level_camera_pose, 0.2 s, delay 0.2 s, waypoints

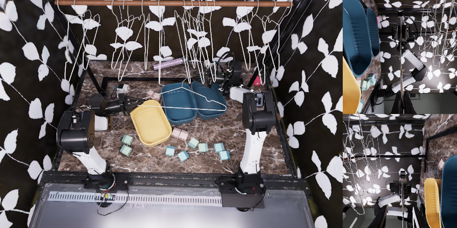R 117 749 637, -99 0 14, 0 100 -4, 36. L -140 762 497, 97 -2 24, -2 -100 -1, 4. Camera 961, 0 87 49, 100 0 0
R529687409401500514500600496036 L465690374597498524498400499004

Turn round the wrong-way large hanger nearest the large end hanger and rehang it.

R529687409401500514500600499036 L465691374597498525498400501000
